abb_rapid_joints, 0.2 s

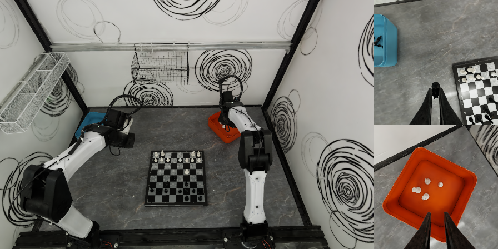R joints 5 129 110 -46 18 30, 538 -308 99, 43 -26 -86, -48 -87 2, 23. L joints -15 93 73 -41 -2 -5, 389 201 149, 47 -9 -88, -18 -98 1, 13. Camera -135 -55 896, 64 -2 -77, -2 -100 0
T_ROB_R: MoveAbsJ [4.9,129.2,110.2,-46.1,17.6,29.7], vmax, fine, tool0;
T_ROB_R: g_MoveTo 22.8;
T_ROB_L: MoveAbsJ [-15.1,92.9,72.6,-41.0,-1.8,-5.2], vmax, fine, tool0;
T_ROB_L: g_MoveTo 12.9;

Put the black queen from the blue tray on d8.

T_ROB_R: MoveAbsJ [2.0,136.2,121.0,-49.0,15.1,27.7], vmax, fine, tool0;
T_ROB_R: g_MoveTo 22.7;
T_ROB_L: MoveAbsJ [-20.5,88.4,69.1,-41.1,-4.2,-8.7], vmax, fine, tool0;
T_ROB_L: g_MoveTo 8.8;
